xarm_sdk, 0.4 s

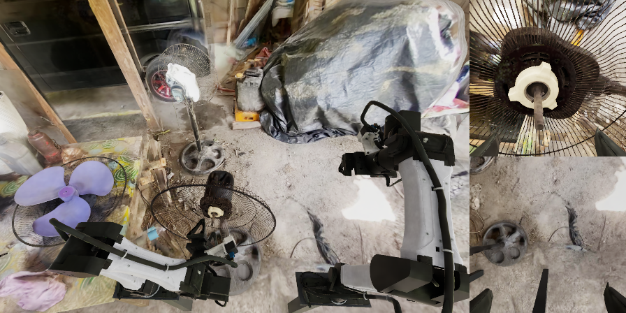R 279 -356 299, 46 1 -89, -2 -100 -2, 92. L 148 115 130, 98 -9 -18, -20 -34 -92, 79. Camera -122 0 812, 66 4 -75, 3 -100 -2
right.set_servo_cartesian([278.8, -356.4, 299.2, -178.9, -27.6, -1.7])
right.set_gripper_position(850)
left.set_servo_cartesian([147.6, 114.6, 129.8, -101.1, -20.7, -91.0])
left.set_gripper_position(728)

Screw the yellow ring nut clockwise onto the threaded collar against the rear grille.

right.set_servo_cartesian([278.9, -356.4, 299.5, -178.8, -27.7, -1.7])
left.set_servo_cartesian([138.4, 107.6, 142.0, -99.1, -28.6, -93.5])
